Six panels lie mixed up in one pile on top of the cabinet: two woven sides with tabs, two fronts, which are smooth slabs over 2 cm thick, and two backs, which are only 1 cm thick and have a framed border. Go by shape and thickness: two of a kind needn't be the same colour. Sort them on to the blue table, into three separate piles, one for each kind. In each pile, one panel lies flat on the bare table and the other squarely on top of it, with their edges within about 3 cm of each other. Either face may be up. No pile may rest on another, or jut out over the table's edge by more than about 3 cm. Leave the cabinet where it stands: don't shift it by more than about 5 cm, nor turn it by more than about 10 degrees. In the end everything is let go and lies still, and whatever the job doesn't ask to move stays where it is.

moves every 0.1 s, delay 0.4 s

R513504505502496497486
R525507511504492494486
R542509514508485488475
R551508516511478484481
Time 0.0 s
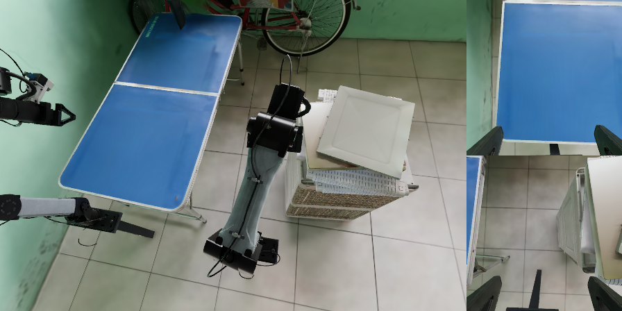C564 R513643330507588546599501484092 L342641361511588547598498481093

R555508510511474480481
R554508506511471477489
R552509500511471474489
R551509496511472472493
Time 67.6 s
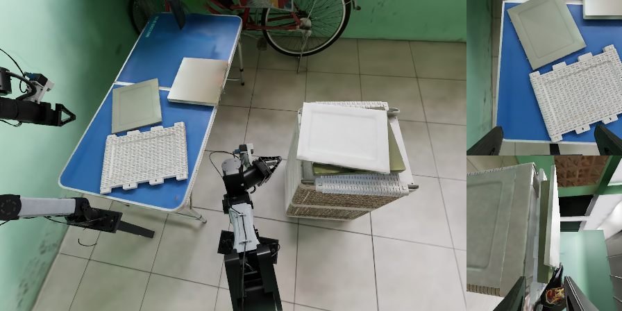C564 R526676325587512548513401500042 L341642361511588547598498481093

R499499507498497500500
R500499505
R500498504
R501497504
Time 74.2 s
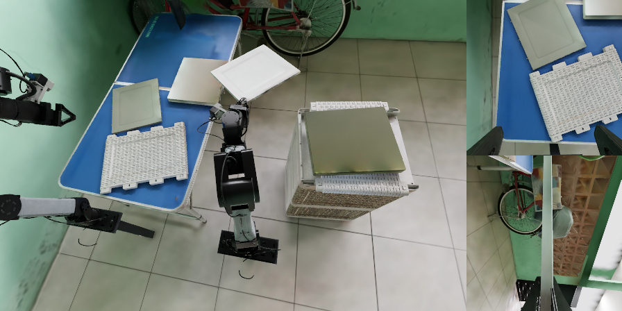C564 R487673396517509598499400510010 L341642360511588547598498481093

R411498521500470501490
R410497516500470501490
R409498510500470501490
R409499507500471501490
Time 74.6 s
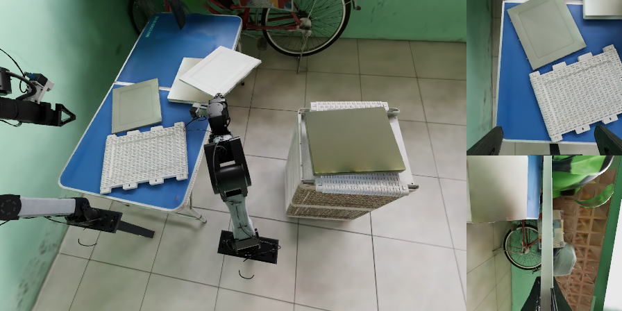C564 R460677406488514598496401514010 L341642360511588547598498481093

R410498501500471500490
R410499497500471500490
R411498492501470500490
R412497488501470500490
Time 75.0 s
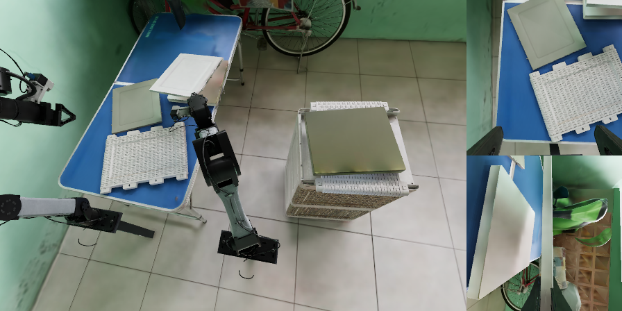C564 R432681411460518590492402516010 L341642360511588547598498481093

R421498484501472500490
R431497483501475501490
R452491488504482502490
R469486494506488504490
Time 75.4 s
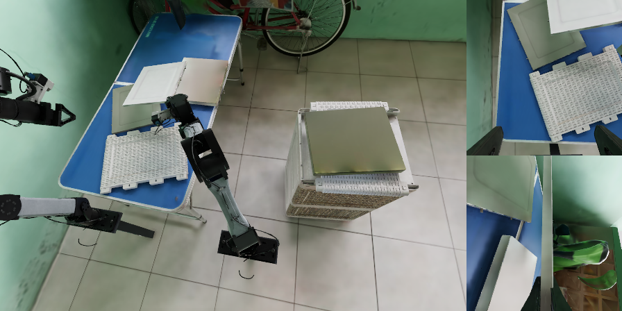C564 R400686409434522572485403516010 L341642360511588547598498481093

R489492500503494503490
R502499503500498501490
R504499503
R503498503
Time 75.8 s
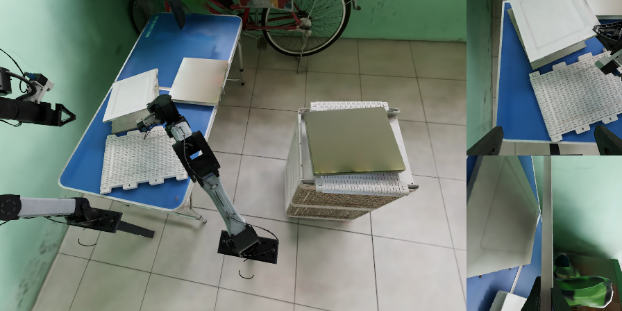C564 R386687405423522560483402513010 L341642360511588547598498481093

R501498502
R501498502
R501498502
R501498502
R502498502
R501497502
R501497503
R502497503
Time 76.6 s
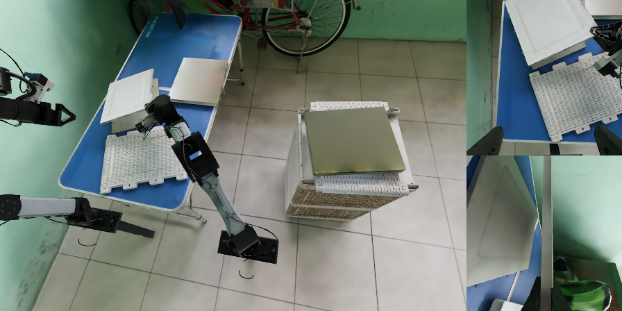C564 R385688405422521559483402513010 L342642360511588547598498481093

R502497503
R502497503
R502497503
R503505507
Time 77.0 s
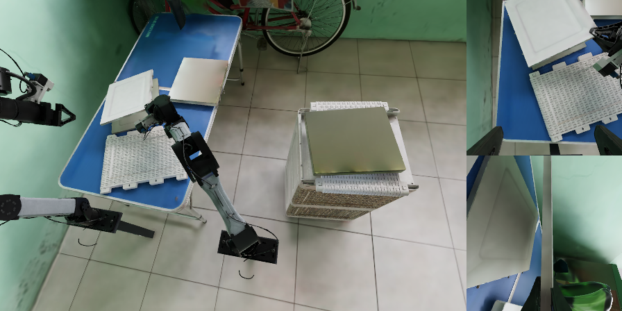C564 R385688405421521558483402513010 L342642360511588547598498481093

R504514511500500502490
R504522511
R503526508499499501490
R500520504499499500507
R499515502
R499524500496500496514
R499532498492500492507
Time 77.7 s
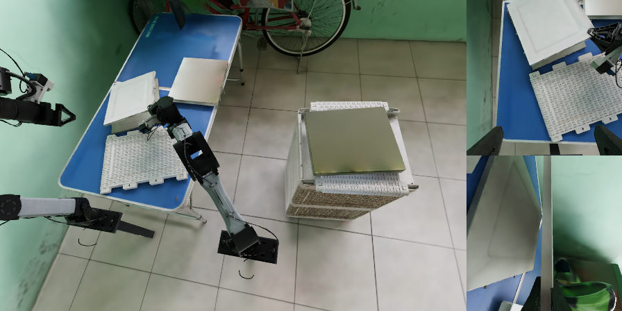C564 R386695408421521558484402513010 L342642360511588547598498481093

R496534497490500487515
R492527497491500486511
R492518499493500485521
R491516497494499485515
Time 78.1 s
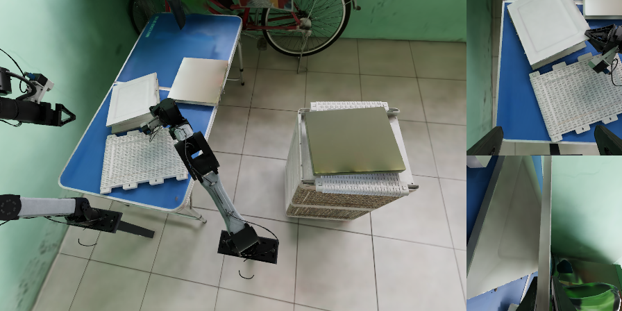C564 R386701408422526556480404517020 L342642360511588547598498481093

R492518496494499485518
R495525495493499485512
R498510497497500491506
R501495500501501497500
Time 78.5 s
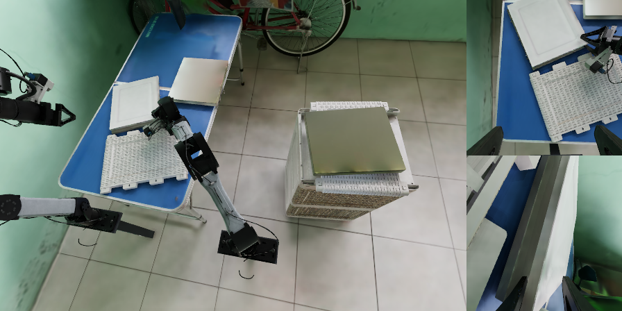C564 R386707408427545551465411530044 L342642360511588547598498481093

R501496500
R501497499
R501497499
R501497499
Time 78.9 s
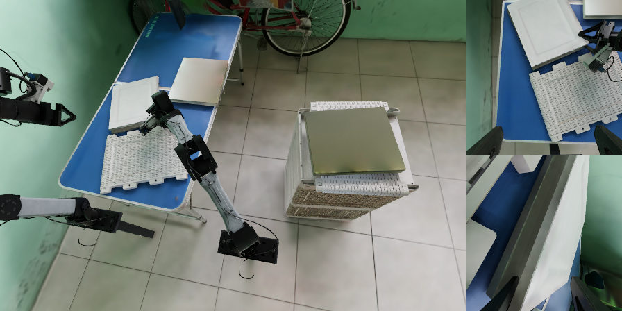C564 R385706408430553548458415532056 L342642360511588547598498481093

R501497499
R501497499
R501497499
R500498499
R500497499
R500497499
R500498499
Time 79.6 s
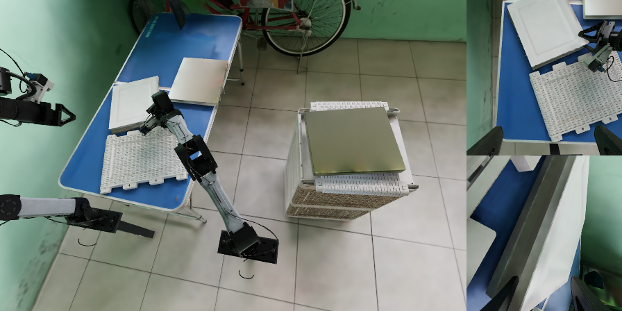C564 R385706408431553549458415532056 L342642360511588547598498481093

R500497499
R500497499
R512498494498502494500
R524499490495502489500
R530498485492502486500
R530497484492502486500
R527479487496501490500
R522459490499501495500
R527446498504506500500
R534443504506512504500
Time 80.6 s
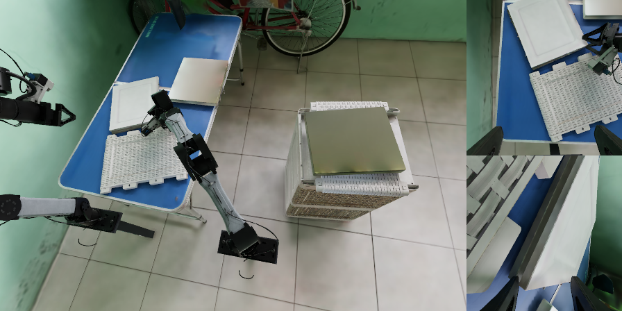C564 R391707403438565543448424539056 L342642360511588547598498481093

R553459508506521504500
R568477508503528504500
R581490505502533504500
R587493503502536504500
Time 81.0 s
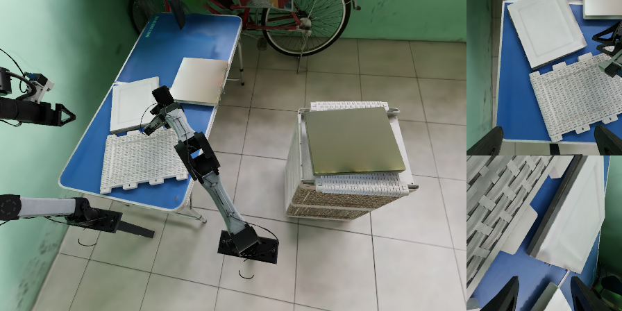C564 R400695401441565548449424541056 L342642360511588547598498481093

R589491498503537504500
R590487495504538504500
R589486489505538504500
R590487485505537503500
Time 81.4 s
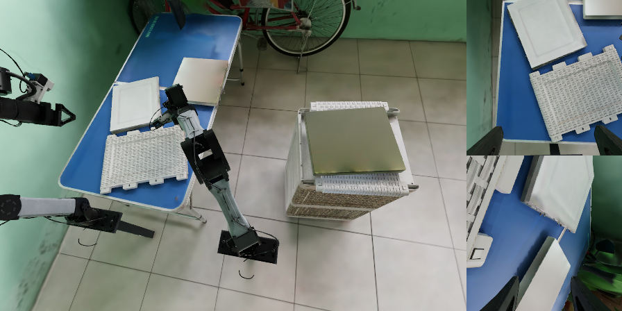C564 R420693403454560565464420548056 L342642360511588547598498481093

R589489479505537502500
R589489476506537502500
R587489470507536501500
R586489465507536501500
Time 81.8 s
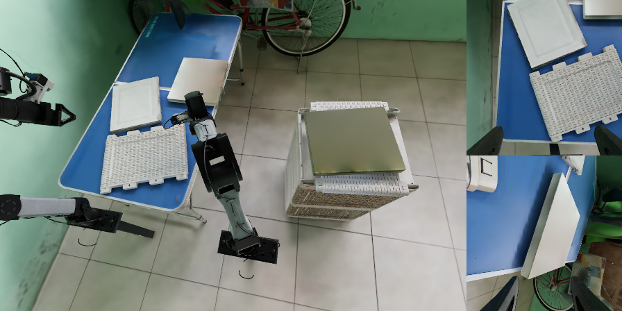C564 R447690400478554581485416552056 L342642360511588547598498481093

R583490459507536500500
R581490456507536499500
R578490450507536498500
R577490446507536498500
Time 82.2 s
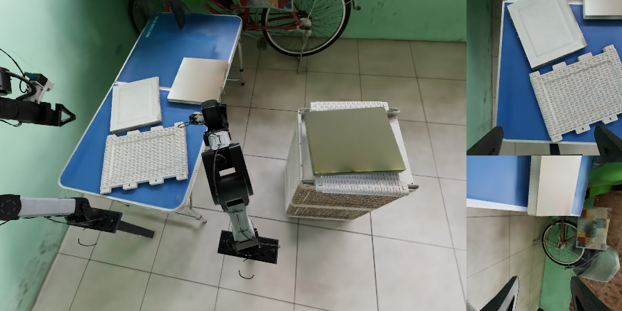C564 R474688392508548587503413548056 L342642360511588547598498481093

R573490441508535497500
R570490437508535497500
R564493431506535496500
R561494428505535495500
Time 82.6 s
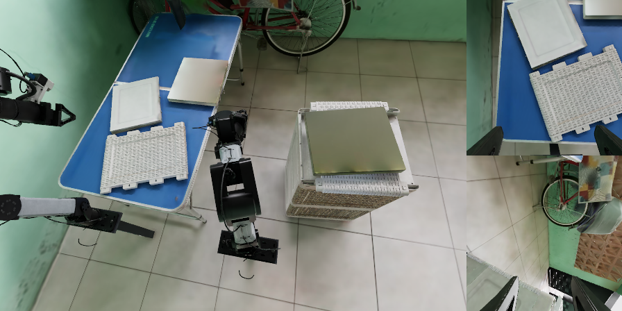C564 R497686378538543582516410540056 L342642360511588547598498481093

R556495423505535494500
R552496420504535494500
R546495417504535493496
R542493416505535493500
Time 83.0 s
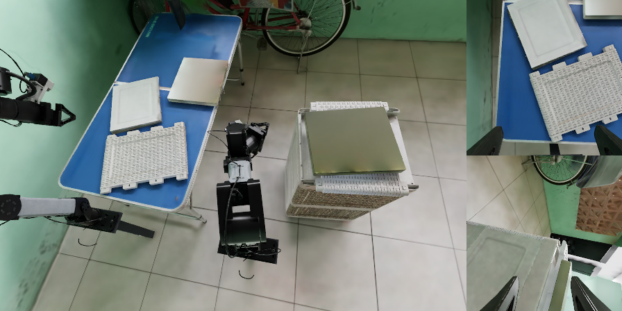C564 R519683356567535565523406526056 L342642360511588547598498481093

R539493428505530493500
R537494441505526493500
R534503467501516496500
R531512486497508498500
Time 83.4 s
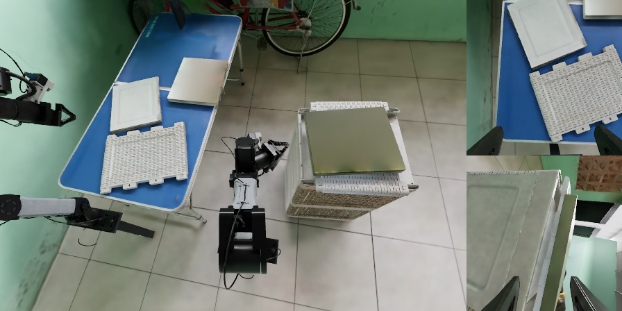C564 R533682332587529541524404516053 L342642360511588547598498481093

R519510497495502499500
R506508500494498500500
R499503500497498500500
R499503498
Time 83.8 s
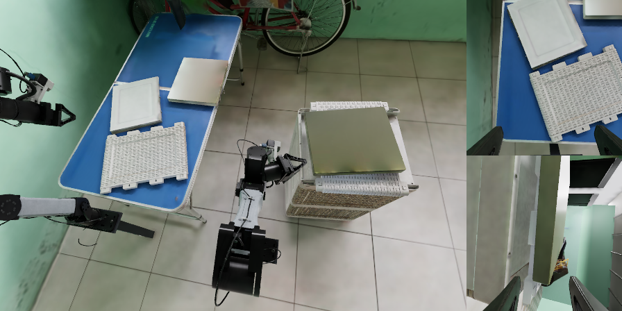C564 R544680323594522526522402504053 L342642360511588547598498481093

R500502497
R500502497
R500502497
R500502497
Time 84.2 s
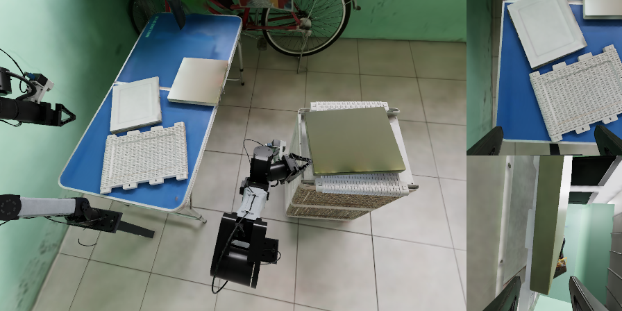C564 R545680324594523526522403507053 L342642360511588547598498481093

R500502497
R500502497
R500502497
R500502497
R500501498
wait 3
R507500504
R515501510
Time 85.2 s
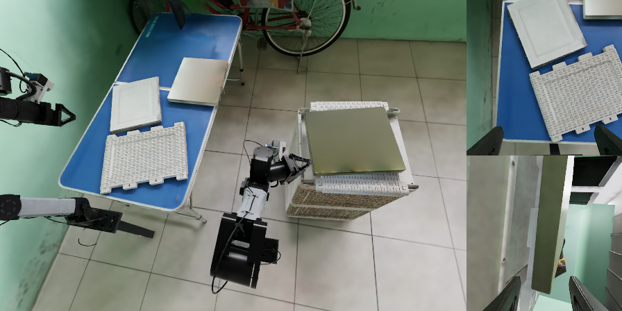C564 R545681324594523526522403508053 L342642360511588547598498481093

R520503512
R522502515498498501500
R523496516
R523495517500497500500
R512499512499497500500
R503501509499497501500
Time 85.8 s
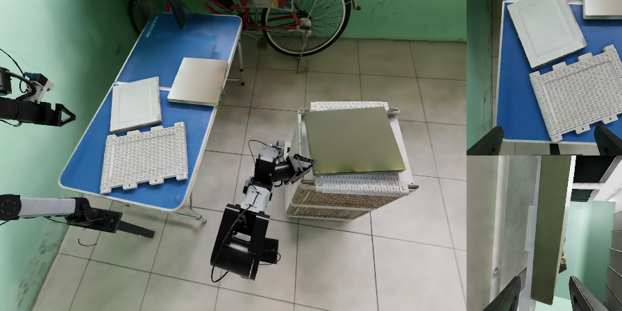C564 R551682324594523524522403507053 L342642360511588547598498481093

R499500507499497501460
R499500506500498500460
R500499506500498500468
R500503504497499501469
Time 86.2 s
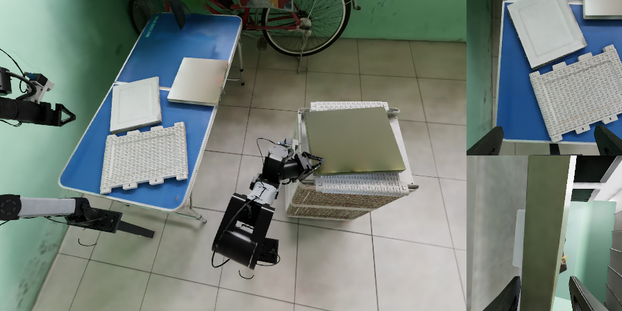C564 R556682325594523525522403507053 L342642360511588547598498481093

R499505504497499501469
R499504504497499501469
R498486504500498494490
R498468503503498486490
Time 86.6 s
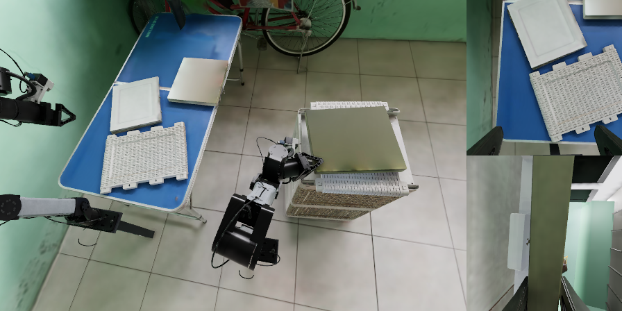C564 R556681326594522525521402504031 L342642360511588547598498481093

R497466502499499483471
R496475500495500485474
R498484502495501490475
R500494503494501496475
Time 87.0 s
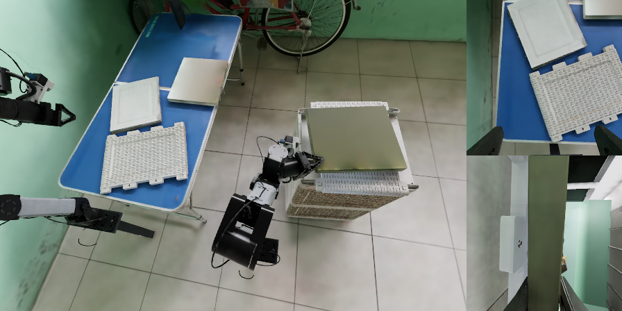C564 R556675327595513527514401498026 L342642360511588547598498481093

R500501503495501499490
R500499503
R500497503
R500497503
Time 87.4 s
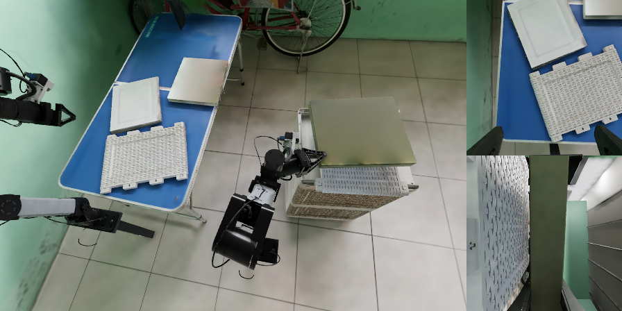C564 R556668326596501527501400501025 L342642360511588547598498481093

R500498503
R500497503
R500497503
R500497503
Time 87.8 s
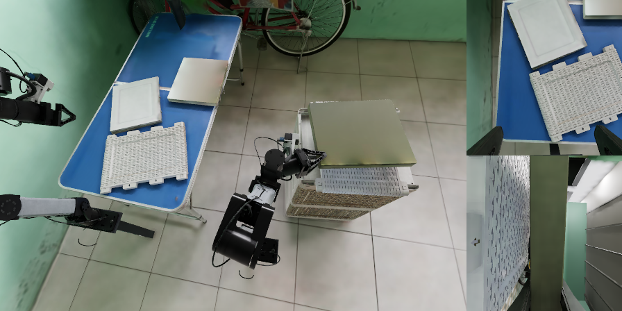C564 R556668326596502527501400503025 L342642360511588547598498481093

R500497503
R500497503
R500497504
R499497504
R499495504
R499494504
R500494504
R500494504
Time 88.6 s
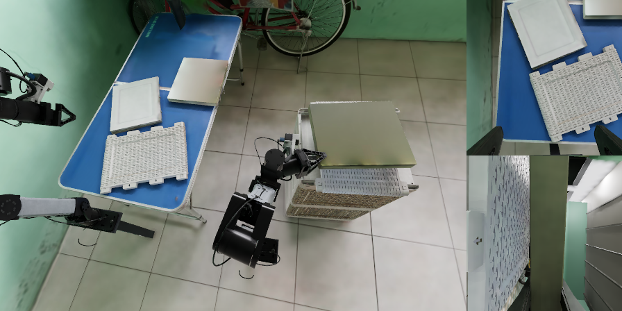C564 R556669326597503526501400505025 L342642360511588547598498481093

R495493522503494499490
R491491540504489499490
R483490561504483499490
R477490573504479499490
R468493580504476500490
R463496581503475501490
